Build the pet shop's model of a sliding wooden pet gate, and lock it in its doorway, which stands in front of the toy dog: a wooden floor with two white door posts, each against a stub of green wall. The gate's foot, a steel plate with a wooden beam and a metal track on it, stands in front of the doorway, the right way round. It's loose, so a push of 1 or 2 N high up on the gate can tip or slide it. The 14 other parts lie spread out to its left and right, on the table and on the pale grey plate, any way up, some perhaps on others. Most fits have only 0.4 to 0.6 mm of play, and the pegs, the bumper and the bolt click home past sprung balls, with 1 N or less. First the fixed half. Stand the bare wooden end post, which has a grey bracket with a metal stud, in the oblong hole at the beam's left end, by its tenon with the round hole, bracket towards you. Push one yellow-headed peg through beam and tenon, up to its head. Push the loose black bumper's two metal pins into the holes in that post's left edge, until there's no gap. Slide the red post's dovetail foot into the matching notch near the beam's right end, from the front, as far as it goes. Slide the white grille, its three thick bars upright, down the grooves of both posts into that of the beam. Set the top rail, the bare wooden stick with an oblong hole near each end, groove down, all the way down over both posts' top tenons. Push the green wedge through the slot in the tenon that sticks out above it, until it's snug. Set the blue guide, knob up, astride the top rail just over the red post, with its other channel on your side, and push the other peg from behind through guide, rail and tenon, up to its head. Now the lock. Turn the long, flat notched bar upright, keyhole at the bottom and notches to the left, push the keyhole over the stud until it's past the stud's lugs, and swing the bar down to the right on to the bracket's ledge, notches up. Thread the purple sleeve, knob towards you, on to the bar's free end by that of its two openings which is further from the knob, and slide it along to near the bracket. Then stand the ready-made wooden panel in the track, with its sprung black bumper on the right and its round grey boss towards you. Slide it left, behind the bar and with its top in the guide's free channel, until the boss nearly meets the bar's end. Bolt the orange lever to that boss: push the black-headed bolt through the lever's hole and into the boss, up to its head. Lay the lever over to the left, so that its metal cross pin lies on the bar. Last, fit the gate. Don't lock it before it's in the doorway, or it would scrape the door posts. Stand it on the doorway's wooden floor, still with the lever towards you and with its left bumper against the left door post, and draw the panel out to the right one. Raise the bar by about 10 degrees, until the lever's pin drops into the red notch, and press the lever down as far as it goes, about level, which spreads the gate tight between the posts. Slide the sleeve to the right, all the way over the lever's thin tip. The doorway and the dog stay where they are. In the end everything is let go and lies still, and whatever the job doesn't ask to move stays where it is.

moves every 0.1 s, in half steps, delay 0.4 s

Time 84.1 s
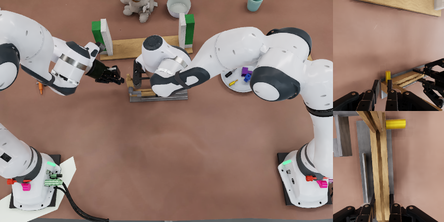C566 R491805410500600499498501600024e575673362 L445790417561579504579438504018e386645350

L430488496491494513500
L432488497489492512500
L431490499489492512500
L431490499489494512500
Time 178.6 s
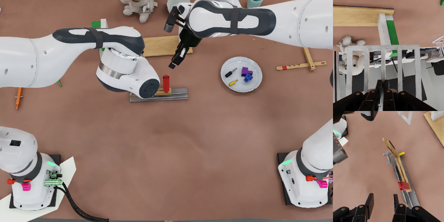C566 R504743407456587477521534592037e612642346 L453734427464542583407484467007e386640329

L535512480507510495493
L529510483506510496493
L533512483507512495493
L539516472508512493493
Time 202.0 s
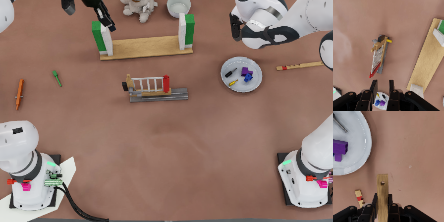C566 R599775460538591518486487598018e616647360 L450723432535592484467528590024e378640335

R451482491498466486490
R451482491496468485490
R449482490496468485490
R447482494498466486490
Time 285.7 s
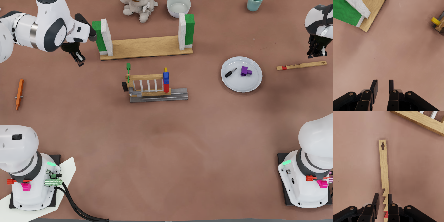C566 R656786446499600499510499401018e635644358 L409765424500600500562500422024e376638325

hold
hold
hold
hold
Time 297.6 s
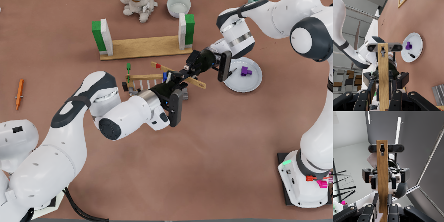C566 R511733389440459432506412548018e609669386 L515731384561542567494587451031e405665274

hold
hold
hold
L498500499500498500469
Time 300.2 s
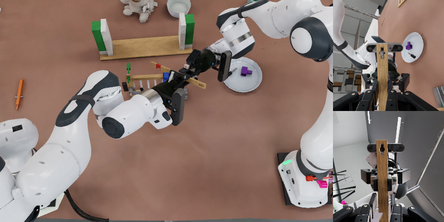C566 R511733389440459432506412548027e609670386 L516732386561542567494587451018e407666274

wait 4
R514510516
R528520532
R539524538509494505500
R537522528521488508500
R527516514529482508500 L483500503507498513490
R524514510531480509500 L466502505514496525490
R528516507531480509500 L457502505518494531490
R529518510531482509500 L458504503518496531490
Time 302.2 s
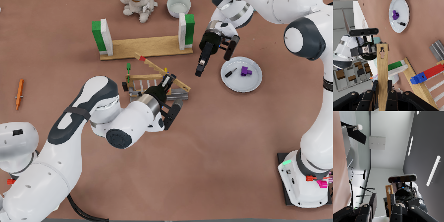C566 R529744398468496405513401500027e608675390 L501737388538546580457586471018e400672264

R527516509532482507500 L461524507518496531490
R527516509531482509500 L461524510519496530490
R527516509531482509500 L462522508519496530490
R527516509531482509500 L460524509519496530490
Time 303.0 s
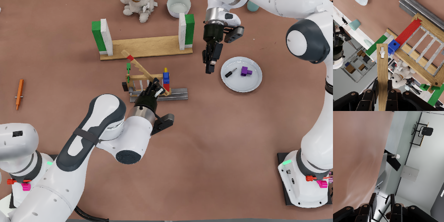C566 R540750403491538408531413462027e607667383 L484748392515537592423563487018e399685255

R528516507531482509500 L463528511519498530490
R528516507531482509500 L463532511519498530490
R527516509531484509500 L462534512519496530490
R528516507531484509500 L461534510520496530490
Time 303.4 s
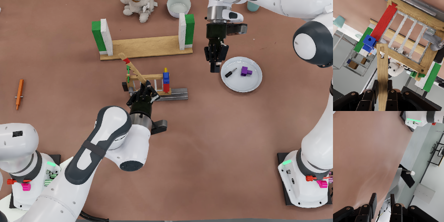C566 R546753405499557418542426448027e608660376 L476754393505528596411545492018e399692252

R526516506529484508500 L469534509520498528490
R521514504524486505500 L473532509516498522490
R516512504520490505500 L479526507512498517490
R513508505515492505500 L486518506509498513490
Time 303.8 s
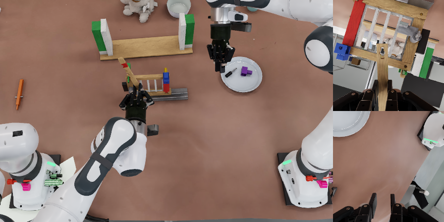C566 R551756407504574433554442439027e610652366 L468761394498516599403524494018e400701250

R512506504512492504500 L488514505508498511490
R508504502510494503500 L490512506509498509490
R505506503508496502500 L493510505507500508490
R506504501508496502500 L495508506506500505490
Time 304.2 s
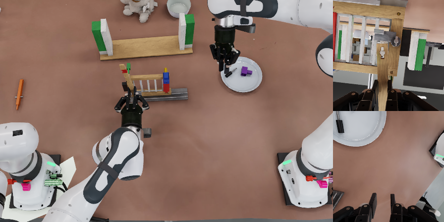C566 R555758408506584446561454436027e613647359 L463767395495507600401510495018e401707249

R506504501508496502500 L493508505506500505490
R504504500508496502500 L493508505505500507490
R504504500505496503500 L496508504506500505490
L497502505
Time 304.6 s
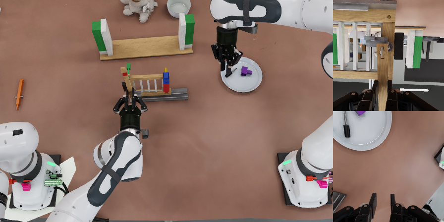C566 R556759409507587451564459436027e614645355 L461770396494503600400504494018e402710248

L500498504
L503496504
L501496503
L501496503
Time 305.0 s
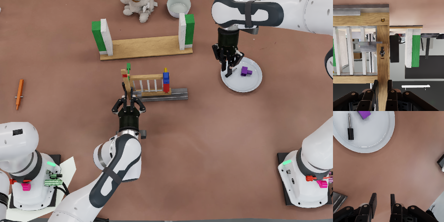C566 R557760409507589455566462436027e615644353 L459772396494500600400501494018e402712248

L501496503
L501496503
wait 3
L502502501499502502490
L504504502
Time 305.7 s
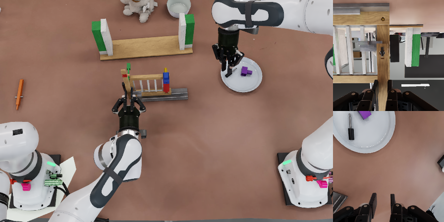C566 R557760409507589455566462436027e615644353 L460772396494499600400501494018e403713248

L501502503
hold
hold
hold
L501500503
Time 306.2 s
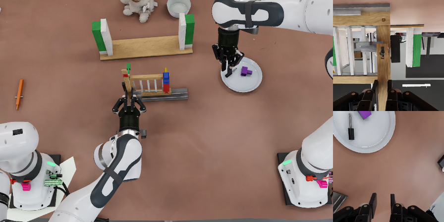C566 R557760409507589455567462436027e615644353 L460772397495500600400500495018e403713248

L502500505
L500500509
L500500509
L500500509
L501500507
L500500504
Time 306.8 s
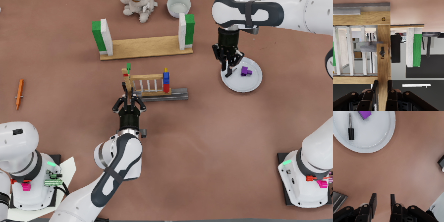C566 R557760409507589455567462436027e615644353 L460772398495500600400500495018e404714249

hold
hold
hold
L501500503
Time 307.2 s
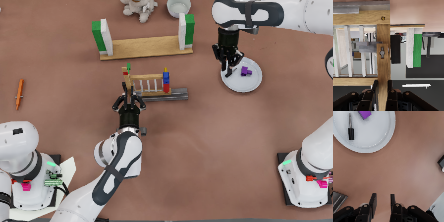C566 R557760409507589455567462436027e615644353 L460772399495500600400500495018e405714249

L500500504
L500500509
L500500509
L499500506
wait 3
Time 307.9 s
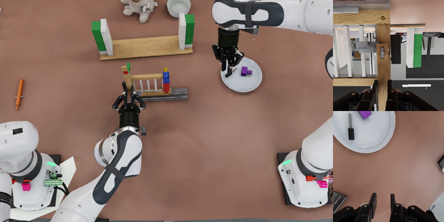C566 R557760409507589455567462436027e615644353 L460772400495500600400500495018e405715249

L506502501497500514490
L514502503497500528490
L518502505494500533490
L520504505494498535490
L519506503494498538490
L520506501494498538490
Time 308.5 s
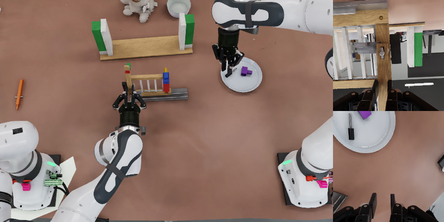C566 R557760409507589455567462436027e615644353 L461772400496500600401490496018e407714250

L518508500497498537490
L516510499497500537490
L516510499499500538490
L515510501499500538490
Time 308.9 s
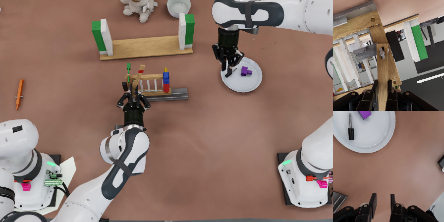C566 R557760409507589455567462436027e615644353 L465773401495502600407463496018e411709254

L515512501499500538490
L515514501500500536490
L513516497500500536490
L513516497499500538490
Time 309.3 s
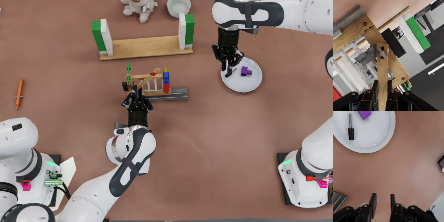C566 R557760409507589455567462436027e615644353 L469775401495502600421439497018e416706257

L512516499497498537490
L511516501497498537490
L511518501497498537490
L509518500499500538490
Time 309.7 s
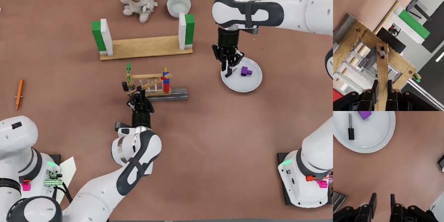C566 R557760409507589455567462436027e615644353 L472778401496501600441420498018e419704260

L507520499499500538490
L504518500498498535490
L502512501496496521490
L502510501498496517490
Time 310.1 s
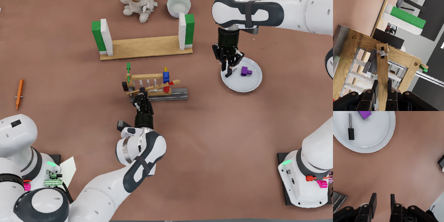C566 R557760409507589455567462436027e615644353 L474781401495501600465406499018e423702264

L502512501497498523490
L501510498500498518490
L502508501498498513490
L500508500497498514490
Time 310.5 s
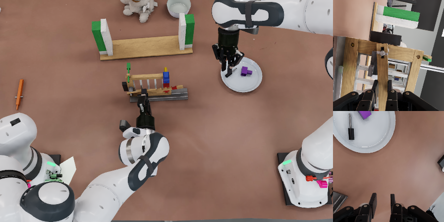C566 R557760409507589455567462436027e615644353 L474784402494502600483401501018e426702267

L500508500498498513490
L501506498500498509490
L501506498500498509490
L501506498500500509490
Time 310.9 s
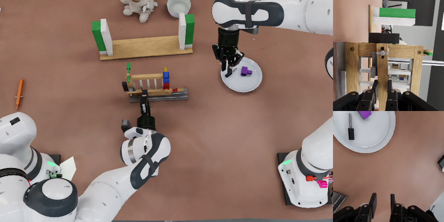C566 R557760409507589455567462436027e615644353 L474786402493501600496400501018e427701269

hold
hold
hold
hold
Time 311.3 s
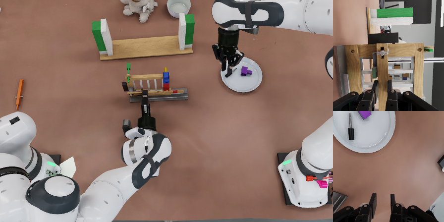C566 R557760409507589455567462436027e615644353 L475787402493501600503400501018e428701270

L500500500500498500514
L500500500500498500510
L500500500500500500510
hold
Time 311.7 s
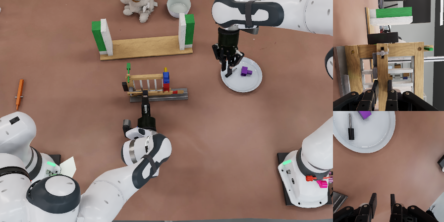C566 R557760409507589455567462436027e615644353 L475787402493501600503400501018e428701270

hold
hold
hold
hold
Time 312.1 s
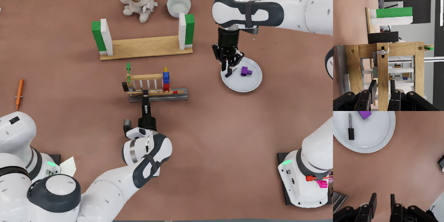C566 R557760409507589455567462436027e615644353 L475787402492501600503400501027e428701270

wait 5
R509506505503486504500 L502500479
R520512510504472506500 L503500454
R524516514505466507500 L498484447500496491500
R523516516503466508500 L489470459500494482500
R523516516503466508500 L482458491499492470500
R523516516503466508500 L479452507500492464500
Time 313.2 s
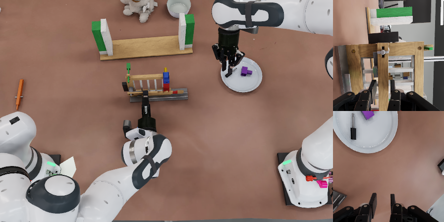C566 R559761410509590457574465442027e615644353 L475787398493501600503400501027e427699269

R521516515504466509500 L478448512500492464500
R521516515503466508500 L479450507499494466500
R524516514503466508500 L479450507500492464500
R523516516503466508500 L478454509500492464500
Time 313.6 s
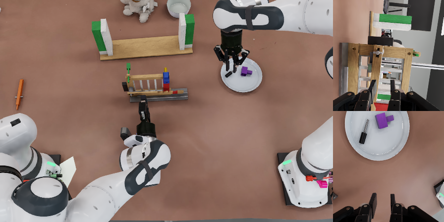C566 R564764413514591462588471463027e615644353 L473779394489502599483402500028e422693267

R521516515504468509500 L479460510500492464500
R522514514504466509500 L480462508500492464500
R524514514504466509500 L479466507497490465500
R524514514504466506500 L480468508497490465500
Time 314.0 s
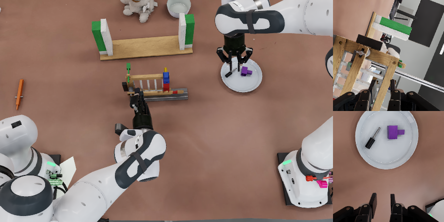C566 R568767416517593467596478486027e615644353 L468769396484506599457410499028e417685266

R523516516504466506500 L479472510497490465500
R521514515504466509500 L480474508500492464500
R522514514504466509500 L481476506498490463500
R525514513504466509500 L479476507497490465500
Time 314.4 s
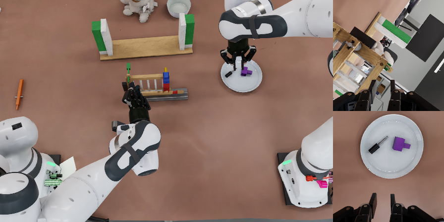C566 R572769419518595473598484507027e616643352 L465762397481510598437422496028e413680266

R522516514503466508500 L479478510496488464500
R521516515503468508500 L479480510497488465500
R523514516503468508500 L481482506497488467500
R521514515504466509500 L481482506497488465500
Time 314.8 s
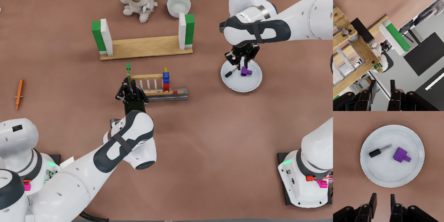C566 R577773422518597481593490535027e617643350 L460757400477518596418444491028e408675267

R524514514504466509500 L480482508496488464500e478484500
R524516514504466509500 L479482510497488467500
R522516514504466509500 L480484508497486467500
R521514515504466509500 L481484506495486466500
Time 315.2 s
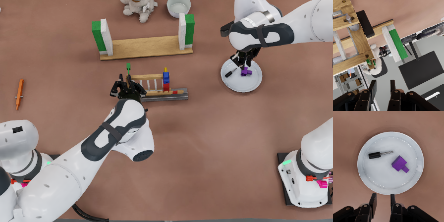C566 R581776425515598487582495556027e619642349 L456753402474526593407467484028e404670268

R522514514503466508500 L483486507495486466500
R523514516503466508500 L479486510495484466500
R521514515503466508500 L480488508495484466500
R520516514504466509500 L483488507494484468500
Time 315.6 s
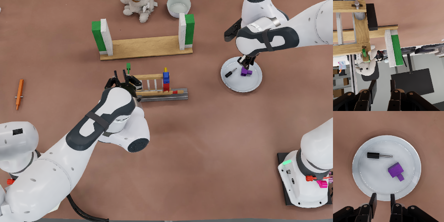C566 R586779428511599493566498575027e620642348 L452750404473535590404491475028e400667268

R519514512503470508500 L481488506495484470500
R517512511503476508500 L486490506497486476500
R513508509501480507500 L491494504497490480500
R506504505500488504500 L495498502496494489500e488488510
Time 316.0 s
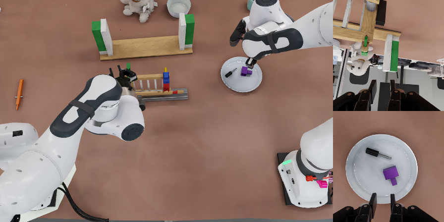C566 R590782431507600498544499590027e621642348 L448747406473546585408514463028e397664270

R505506503501490503500 L495496502496494489500e488486510
R505506507503486504500 L494494504497492487500
R510510507502482505500 L491492504496492485500
R512510508502482505500 L492496503496490485500
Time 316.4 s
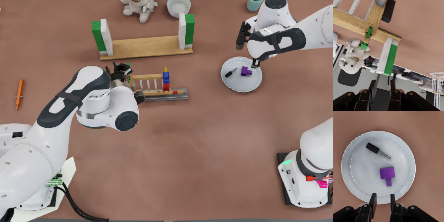C566 R594783432502600499531500595027e622641349 L445746407473552581414525456028e394661271

R505506507501490503500 L496496500498494490500
R501504503
L504498497
hold
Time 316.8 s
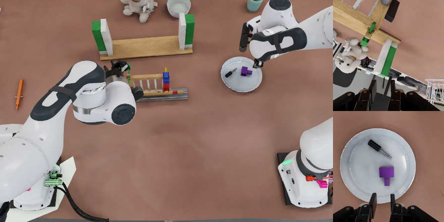C566 R595785434500600501520499598027e623642349 L443745408474556579420533450028e392659273

hold
hold
hold
hold
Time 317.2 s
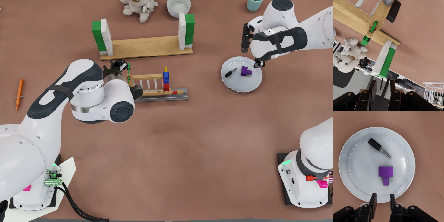C566 R595785434499600501518499598027e622642351 L443745408474556578421533449028e392659273

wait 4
R496524503498502499500
R494548504498506499500
R494564508
R496556507
R500530504
R499524502
R500524500
R500528500
